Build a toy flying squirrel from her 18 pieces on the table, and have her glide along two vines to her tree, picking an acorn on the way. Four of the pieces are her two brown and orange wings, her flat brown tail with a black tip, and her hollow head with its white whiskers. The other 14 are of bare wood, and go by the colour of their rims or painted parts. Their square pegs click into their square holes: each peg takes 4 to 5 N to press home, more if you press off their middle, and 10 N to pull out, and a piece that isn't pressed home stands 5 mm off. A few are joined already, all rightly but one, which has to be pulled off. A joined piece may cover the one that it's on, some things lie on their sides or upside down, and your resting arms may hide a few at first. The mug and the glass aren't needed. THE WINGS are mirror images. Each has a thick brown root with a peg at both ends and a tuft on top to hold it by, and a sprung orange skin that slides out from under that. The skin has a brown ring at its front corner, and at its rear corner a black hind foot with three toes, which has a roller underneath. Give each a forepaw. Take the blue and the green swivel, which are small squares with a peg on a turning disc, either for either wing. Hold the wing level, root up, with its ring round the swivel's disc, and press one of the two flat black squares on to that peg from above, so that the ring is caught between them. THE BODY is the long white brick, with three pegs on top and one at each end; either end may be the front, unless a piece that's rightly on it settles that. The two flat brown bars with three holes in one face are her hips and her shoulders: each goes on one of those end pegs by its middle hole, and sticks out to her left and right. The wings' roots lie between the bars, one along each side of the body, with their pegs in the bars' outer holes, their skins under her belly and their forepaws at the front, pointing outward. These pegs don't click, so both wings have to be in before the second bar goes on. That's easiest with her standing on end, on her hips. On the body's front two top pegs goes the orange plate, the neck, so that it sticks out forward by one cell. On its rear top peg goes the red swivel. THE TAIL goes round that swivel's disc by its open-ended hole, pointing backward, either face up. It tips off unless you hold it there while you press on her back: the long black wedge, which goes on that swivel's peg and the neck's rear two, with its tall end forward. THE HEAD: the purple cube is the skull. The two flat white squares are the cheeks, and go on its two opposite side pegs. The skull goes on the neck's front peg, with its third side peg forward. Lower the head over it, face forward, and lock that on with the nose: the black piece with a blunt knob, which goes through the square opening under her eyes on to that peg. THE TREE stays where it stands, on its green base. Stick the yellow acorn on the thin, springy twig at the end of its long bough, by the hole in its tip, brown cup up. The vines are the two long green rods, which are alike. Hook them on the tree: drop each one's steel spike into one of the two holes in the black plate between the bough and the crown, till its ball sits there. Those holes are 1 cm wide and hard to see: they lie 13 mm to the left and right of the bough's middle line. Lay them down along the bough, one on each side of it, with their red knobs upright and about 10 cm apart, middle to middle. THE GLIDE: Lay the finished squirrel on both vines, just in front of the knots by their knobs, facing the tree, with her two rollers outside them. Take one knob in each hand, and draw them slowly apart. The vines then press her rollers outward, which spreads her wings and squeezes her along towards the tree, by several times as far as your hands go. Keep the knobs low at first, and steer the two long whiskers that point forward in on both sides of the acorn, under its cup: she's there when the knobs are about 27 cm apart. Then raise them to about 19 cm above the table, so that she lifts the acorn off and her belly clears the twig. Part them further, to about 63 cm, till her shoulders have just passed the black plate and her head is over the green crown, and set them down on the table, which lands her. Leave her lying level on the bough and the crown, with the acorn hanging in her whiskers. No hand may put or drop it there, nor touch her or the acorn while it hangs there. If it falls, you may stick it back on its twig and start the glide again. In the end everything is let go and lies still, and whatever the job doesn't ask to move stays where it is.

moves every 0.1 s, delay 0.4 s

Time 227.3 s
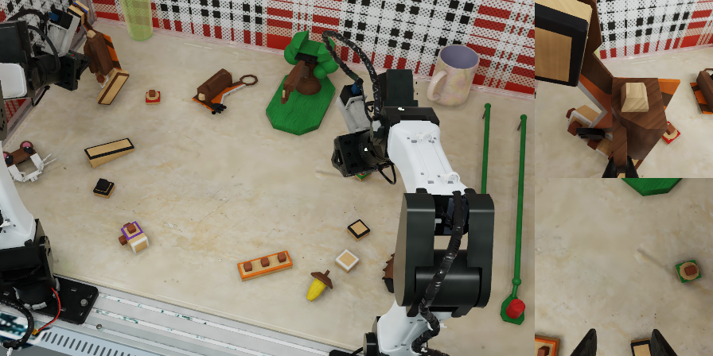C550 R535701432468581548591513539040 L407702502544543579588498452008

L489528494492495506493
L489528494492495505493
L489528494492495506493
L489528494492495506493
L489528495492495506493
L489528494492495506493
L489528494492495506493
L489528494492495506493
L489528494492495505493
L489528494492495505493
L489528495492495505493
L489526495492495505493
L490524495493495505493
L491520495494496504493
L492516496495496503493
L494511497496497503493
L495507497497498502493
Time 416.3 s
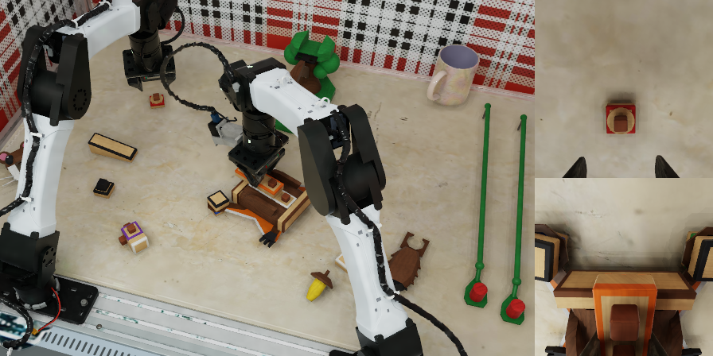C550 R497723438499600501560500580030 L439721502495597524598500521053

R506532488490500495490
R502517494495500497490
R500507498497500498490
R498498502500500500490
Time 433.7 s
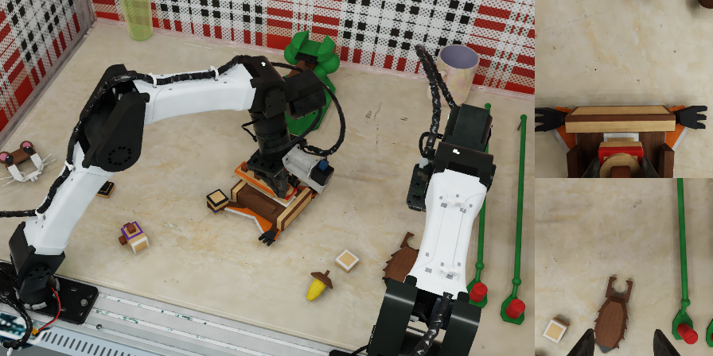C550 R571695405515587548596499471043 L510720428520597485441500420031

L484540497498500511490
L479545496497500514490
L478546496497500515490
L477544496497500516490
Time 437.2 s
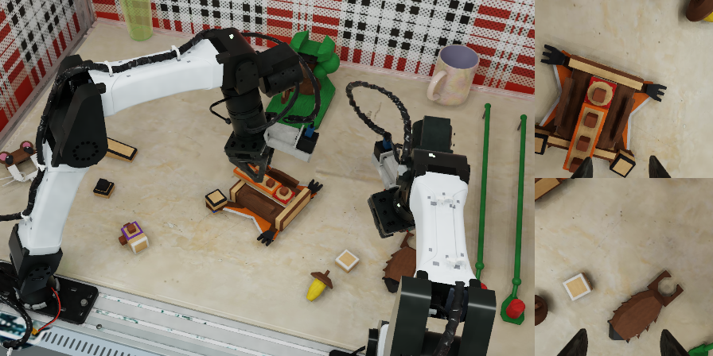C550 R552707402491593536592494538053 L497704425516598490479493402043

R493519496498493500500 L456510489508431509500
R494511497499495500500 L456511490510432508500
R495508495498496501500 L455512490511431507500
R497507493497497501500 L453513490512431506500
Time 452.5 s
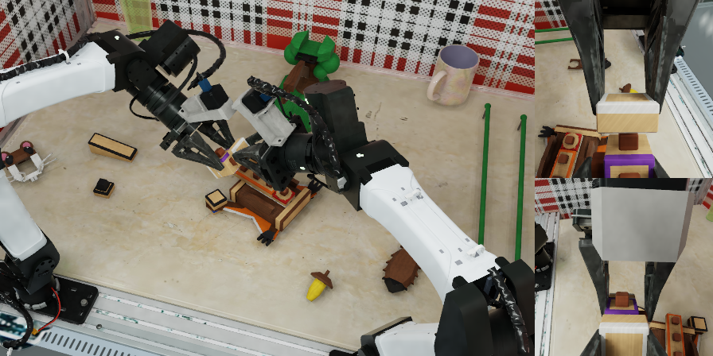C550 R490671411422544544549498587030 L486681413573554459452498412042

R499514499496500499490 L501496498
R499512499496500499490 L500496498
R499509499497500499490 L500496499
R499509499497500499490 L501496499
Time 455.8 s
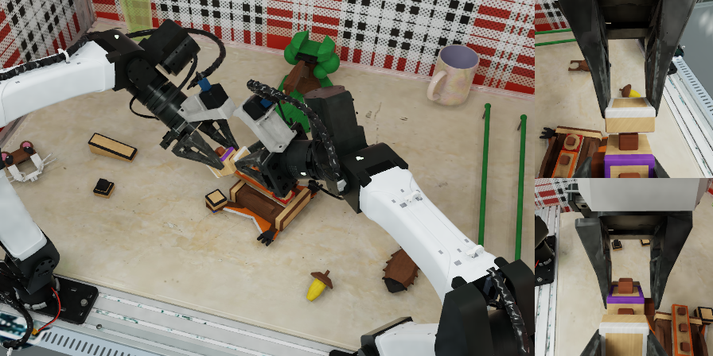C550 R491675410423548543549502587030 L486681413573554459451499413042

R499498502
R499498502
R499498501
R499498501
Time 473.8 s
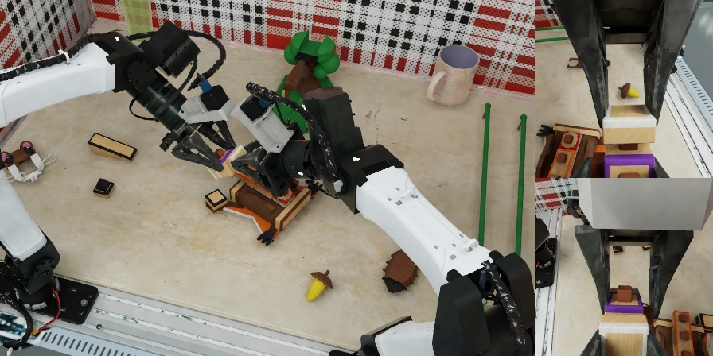C550 R489676411421545542548501588030 L486682413573554459452497412042

R499504501 L502494499500501497490
R499504501 L502494499500501497490
R499504501 L502494499500501497490
R499504501 L502494499500501497490
R500504501 L502494499500501497490
R500504501 L502494499
R500504501 L502494499
R500504501 L502495499
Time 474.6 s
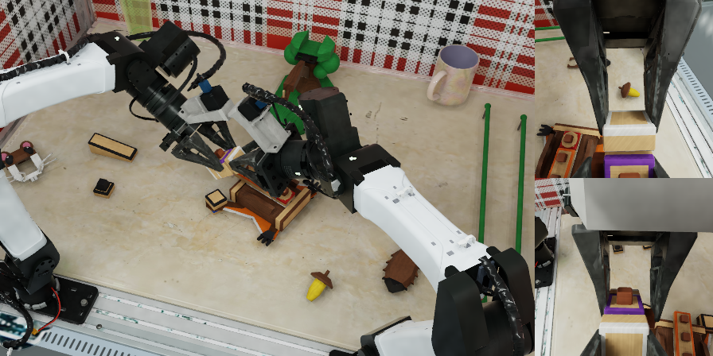C550 R489677411422546542548501588030 L486682413573554459452498412042

R500505501 L502495499
R500504500 L501496499
R500504500 L501496498
R500505500 L501496498
R500505500 L501497498
R500505500 L501497498
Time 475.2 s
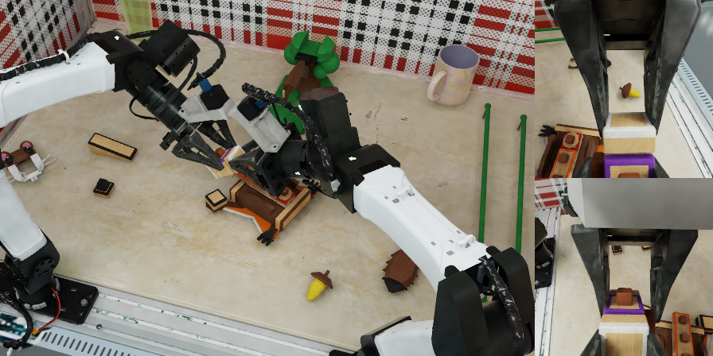C550 R489677412422546542548501588030 L486681413573554459452498412042

R500505500 L501497498
R500505500 L501497498
R500504500 L501497498
R500504499 L501497498
R500504499 L501497498
R500504499499500499523 L501497498
R501504499499500499523 L501497498
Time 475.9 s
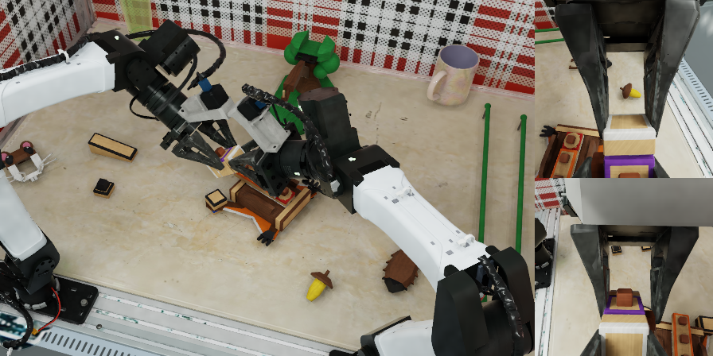C550 R488677412421545542548500588030 L486681414573554459452499412042

R501504499499500499520 L501497498
R501500499 L498503501
R502500498 L498505502502499503490
R502500498 L498505502502499503490
R504498496 L498505502502499503490
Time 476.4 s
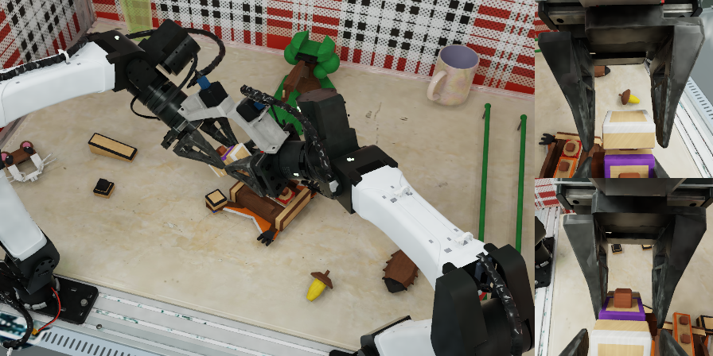C550 R488678412422546542548501588052 L487680413575551457451499413042

R507497495 L498505502502499503490
R514493491 L497505502502499503490
R519490488 L498505502501499503490
R520488486 L497505502501498503490
R518487485 L497506502500498504490
R514489486 L497506502500498504490
R512489487 L497506502500498504490
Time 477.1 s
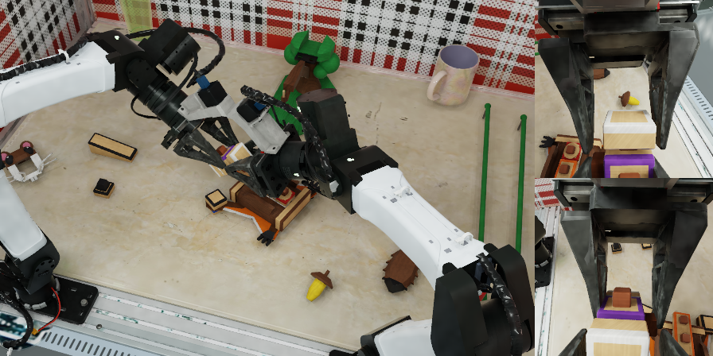C550 R489678412422546542548501588052 L487679413575550457450500413042

R511487487 L497506502500498504490
R510485488 L497506502500498504490
R508484489 L497506502500498504490
R507483490501498502500 L497506502500498504490
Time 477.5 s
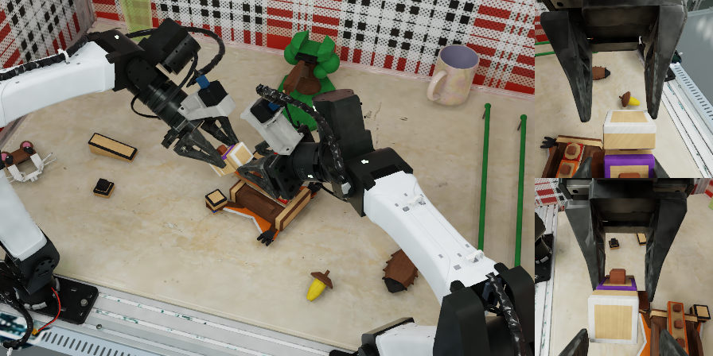C550 R494676410423547543549501587052 L487679413575550457450500414042

R508482490501498502500 L498505502501498503490
R507483491502498502500 L498504502
R505483492502498502500 L499503501
R503484492502498502500 L499503501
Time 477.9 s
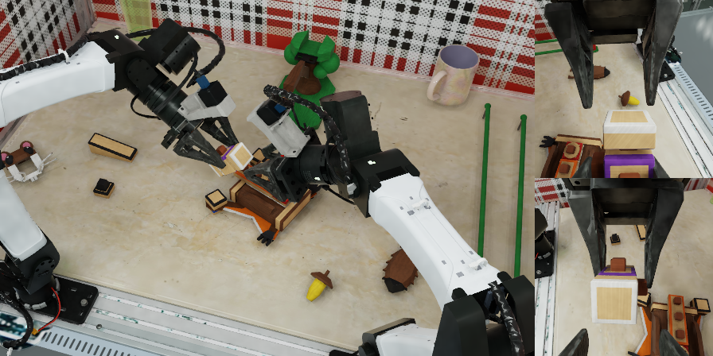C550 R496677408423548542549502587052 L487679413575551457450500413042

R502485493502498502500 L499502501
R503485493502498501500 L499502501
R503485493502498501500 L499502501
R503485493502498502500 L499502501
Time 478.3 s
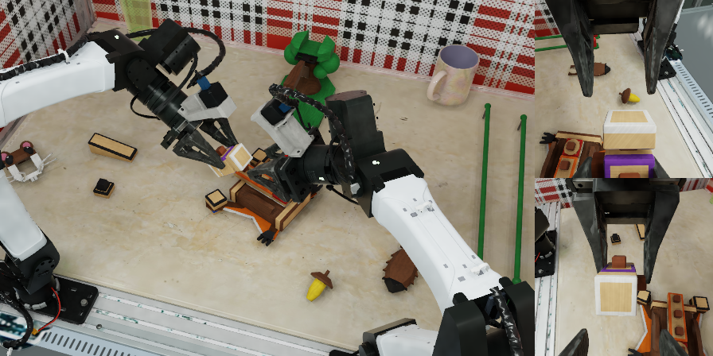C550 R497676408423548542549502587052 L487680413574552458451500413042

R502485494502498502500 L499502501
R502485494502499502500 L499502500
R503485494
R503485494
R503485494
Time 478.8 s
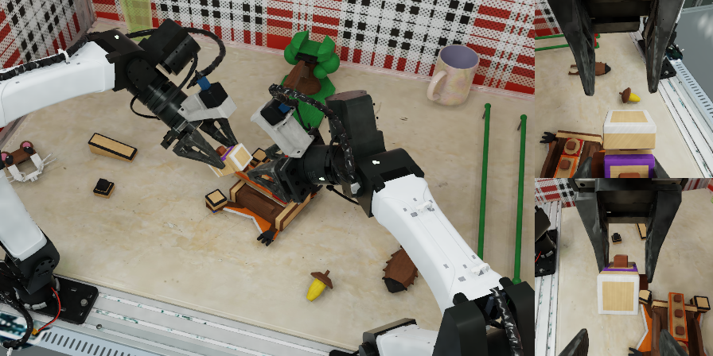C550 R497676408423548542549502587052 L487680413574552458451500413042

R502486494
R502486494
R502487495
R502489496 L500502500
R502491496 L500502500
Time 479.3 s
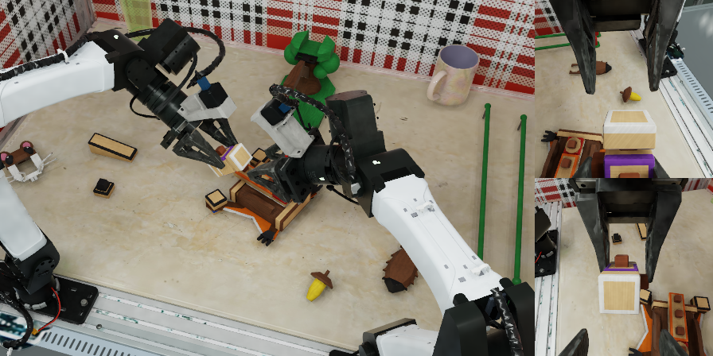C550 R497675407423548542548502587052 L487680413574553459451500413042

R502491496
R502491497
R502491497
R502491497
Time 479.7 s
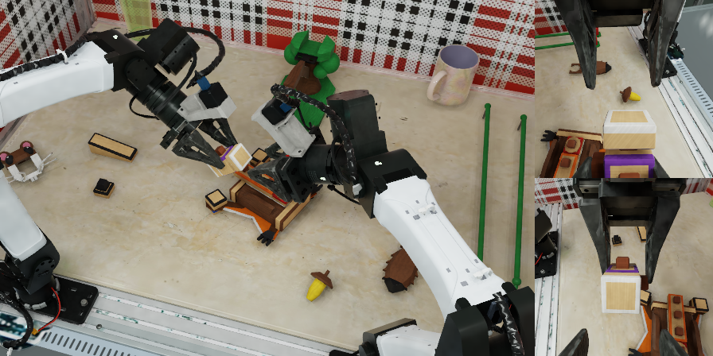C550 R498674407422547542548501587052 L486680413574553459451500413042

R501491496
R501491496
R501492497
R501493497
R501494497
R501494497
R501494497
R501494498
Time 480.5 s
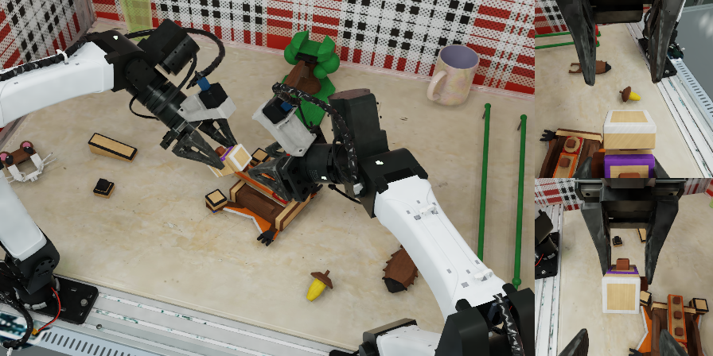C550 R498674407422547542548502588052 L486680413574553459451500413042

R501494497
R501494497
R501494498
R501494498
R501494498
R501494498
R501494498
R501495498
R500497498
R500499498
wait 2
R500500500
hold
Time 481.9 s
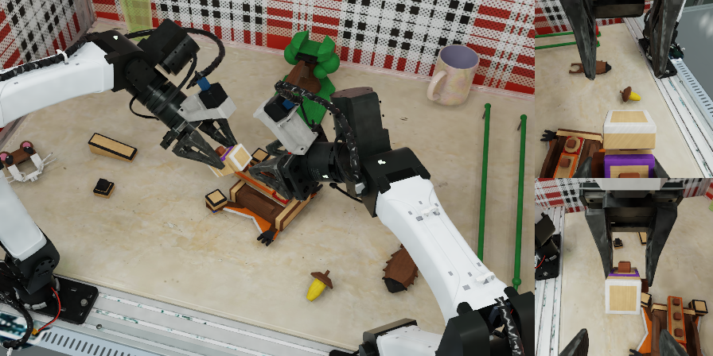C550 R498672406422546542548501588052 L486680413574553459451500413042

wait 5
R500500500496503501460
R500499500493506503460
R500498500483513506472
R501497500475520508493
R502496500468525510500
R502498500463529512500
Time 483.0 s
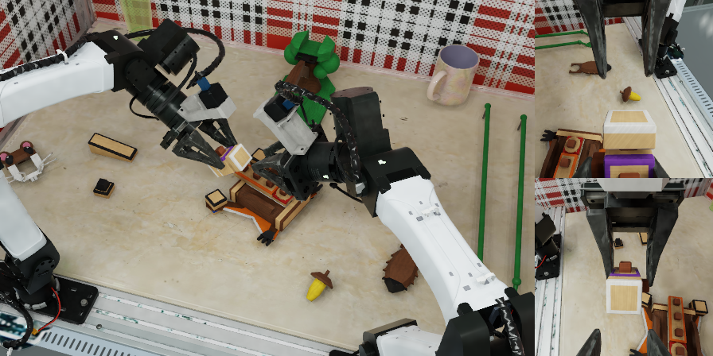C550 R498672406422546542548502588023 L486680413574553459451500413042

R503501500459531512500
R503505501457533512500
R503505501456533512500
R503506500456533512500
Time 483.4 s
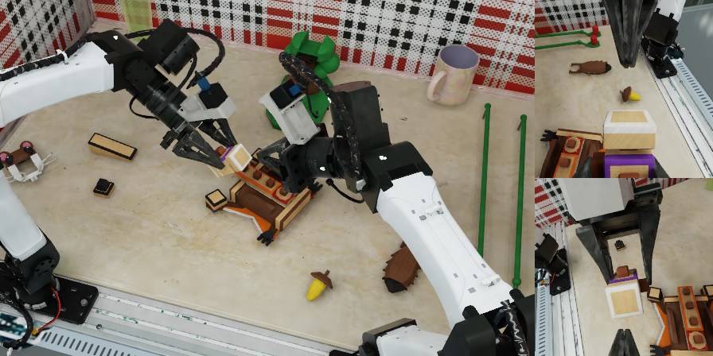C550 R498669406424548544560523577002 L486680413574553459451500413042

R504505499456533512500
R503505498457533512500
R502506497458532511500
R501507497460530510500
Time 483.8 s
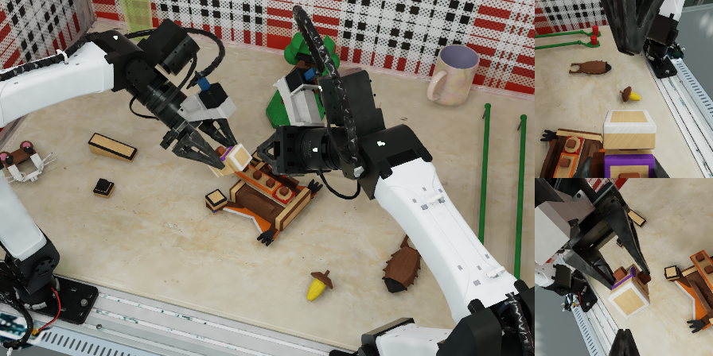C550 R498666406430556545571556543002 L486680413574553459451500413042

R498512499468524508500
R496517501476519505500
R493520503485512502500
R491520505491508500500
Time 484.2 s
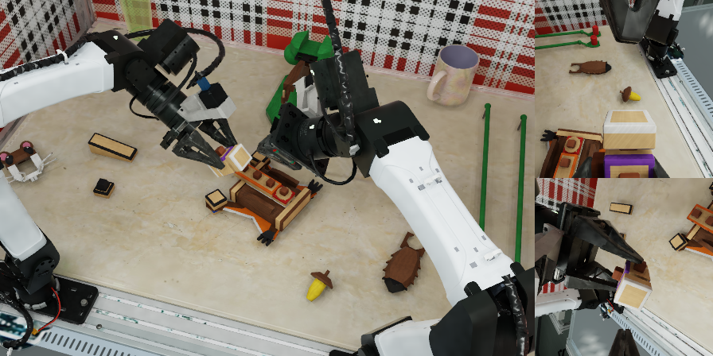C550 R498664406434563541568573497002 L486680413574553459451500413042

R492519507495505499500
R494517507497504498500
R496514507499503498500
R497511506499502498500
